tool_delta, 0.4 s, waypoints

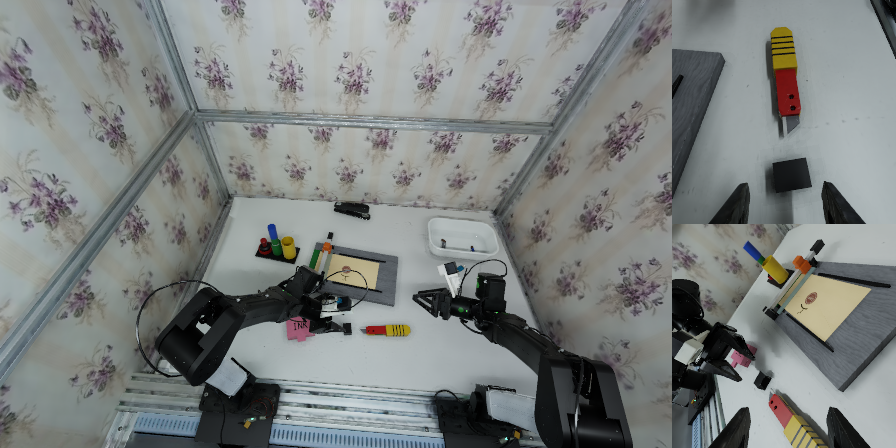R 250 758 378, -84 33 42, 53 67 53, 49. L 26 831 334, 77 64 -5, -7 0 -100, 49. Camera 889, 1 76 65, 100 -1 0

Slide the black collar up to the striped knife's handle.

R464505506502480462501 L500500500500500499501
